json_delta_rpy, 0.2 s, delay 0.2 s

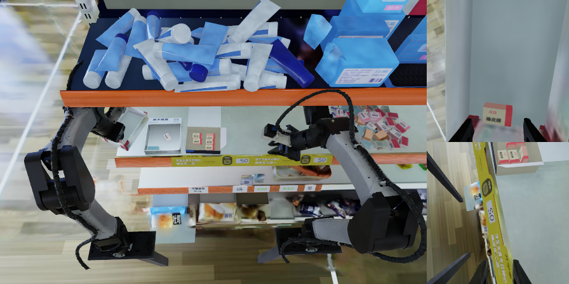R 268 -190 109, 20 60 -78, 98 -20 9, 27. L 370 364 46, 27 2 -96, -34 -93 -11, 50. Camera -111 25 824, 49 -3 -87, -3 -100 1

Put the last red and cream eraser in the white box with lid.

{"left": {"position": {"x": 0.0, "y": 0.1, "z": -0.3}}}
